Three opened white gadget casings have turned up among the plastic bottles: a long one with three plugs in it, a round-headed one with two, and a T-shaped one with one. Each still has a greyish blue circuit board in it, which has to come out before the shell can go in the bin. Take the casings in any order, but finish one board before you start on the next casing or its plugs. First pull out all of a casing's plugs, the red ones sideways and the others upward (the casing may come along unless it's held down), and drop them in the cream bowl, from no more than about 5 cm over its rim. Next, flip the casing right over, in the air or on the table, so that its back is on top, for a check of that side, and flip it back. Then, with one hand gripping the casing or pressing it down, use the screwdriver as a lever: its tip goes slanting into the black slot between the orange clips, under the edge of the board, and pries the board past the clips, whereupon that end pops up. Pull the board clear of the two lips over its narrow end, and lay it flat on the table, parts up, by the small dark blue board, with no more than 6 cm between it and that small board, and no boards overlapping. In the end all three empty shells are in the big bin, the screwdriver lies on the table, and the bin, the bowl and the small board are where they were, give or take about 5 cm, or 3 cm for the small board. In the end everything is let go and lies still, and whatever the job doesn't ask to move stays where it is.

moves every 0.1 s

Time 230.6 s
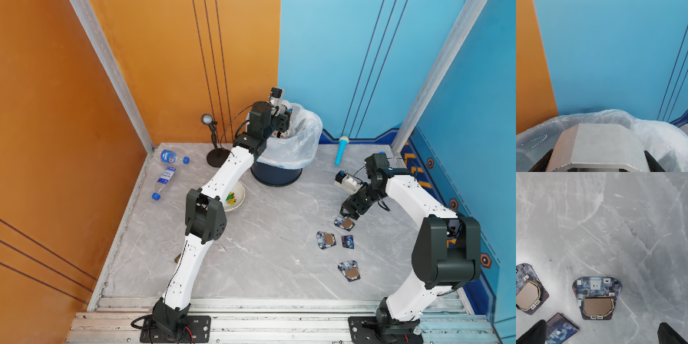C551 R581699374477595523571500570083 L523641442544509589590500455063

L496469499510499495526
L496468499510499495523
L496473499508499496500
L496476499507499497500
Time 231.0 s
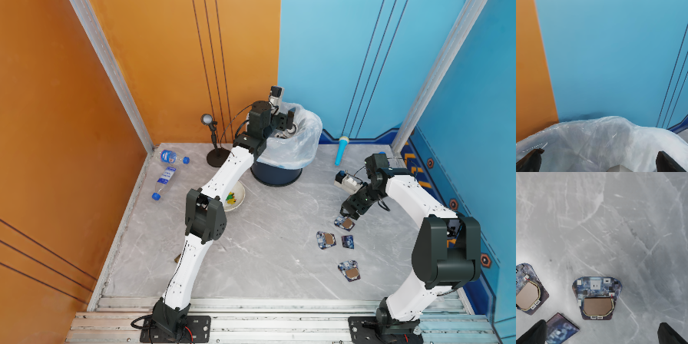C551 R581699374477595523571500570083 L523639443544506589590500455086

L496477499506499497500
L496476499507499497500
L496474499507499497500
L494472495507499497500
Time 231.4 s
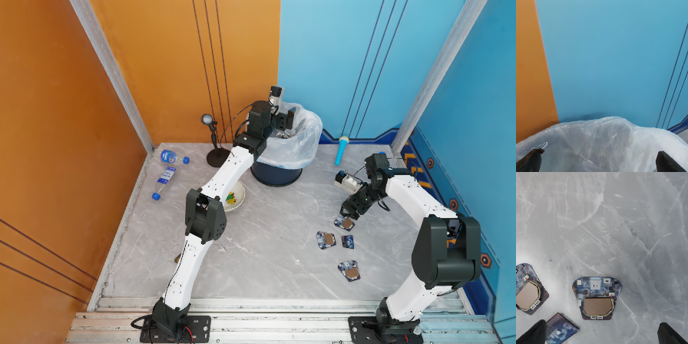C551 R581699374477595523571500570083 L523638443544506589590500455086

L491470490507499497500
L482470473504499498500
L474464455501499500500
L465453437499499501500
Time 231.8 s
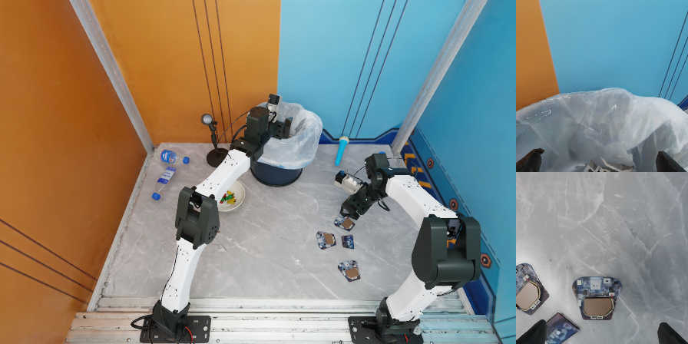C551 R581699374477595523571500570083 L519644435544516588589500455086

L460443428498499501500
L457466421488499506500
L456501419477499512500
L455536416464499518500
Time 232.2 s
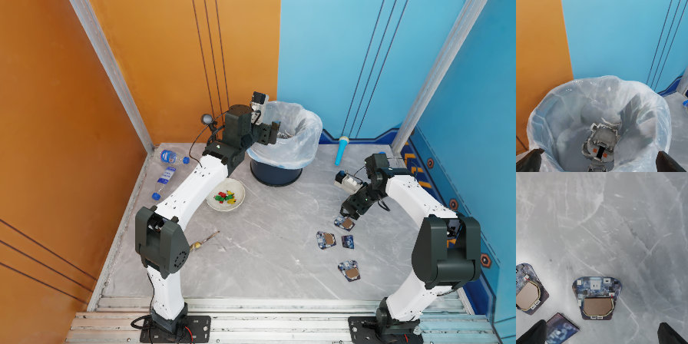C551 R581699374477595523571500570083 L507631411543528586589501455086

L454561413456500523500
L457559420459499521500
L460547425464499519500
L472525449478499511500
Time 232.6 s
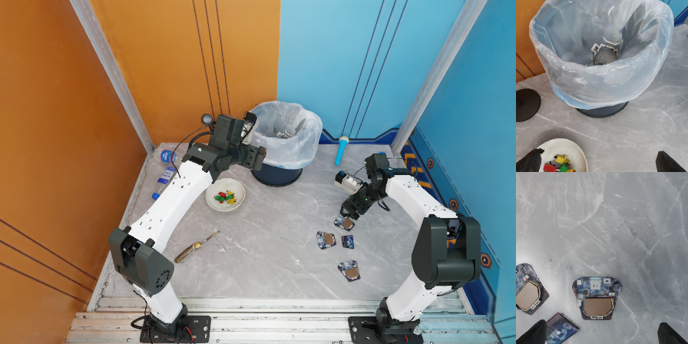C551 R581699374477595523571500570083 L496643390534563569589501455086

L483506470490499505500
L491496486
L494493493
L496493496
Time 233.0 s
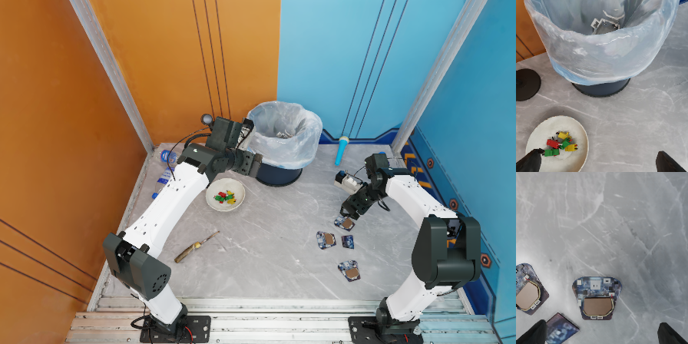C551 R581699374477595523571500570083 L494645385532569565589501455086

L496493497
L496493497
L497492497
L497492497
L497492498
L497492498
L497492498
L497492498
L497492498
L497492498
L497493498
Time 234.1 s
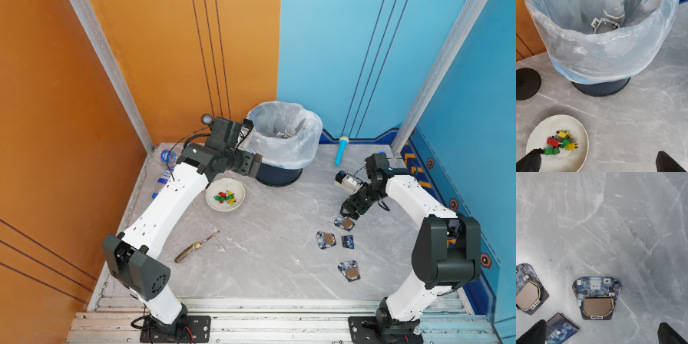C551 R581699374477595523571500570083 L493645385532569565589501455086

L497494499
L497495499
L498496499
L498496499
L498496499
L498496499
L498496499
L498496500
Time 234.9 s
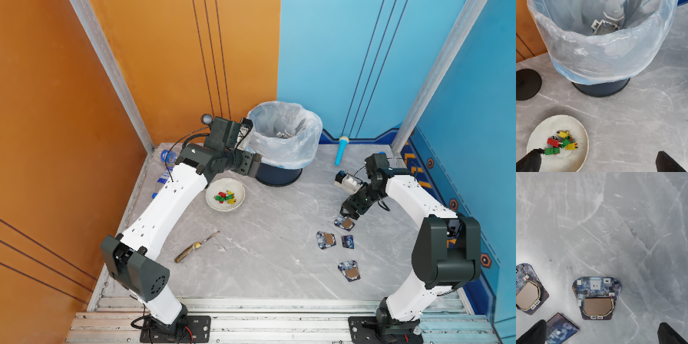C551 R581699374477595523571500570083 L493644384533568566589501455086

L499498500
hold
hold
hold
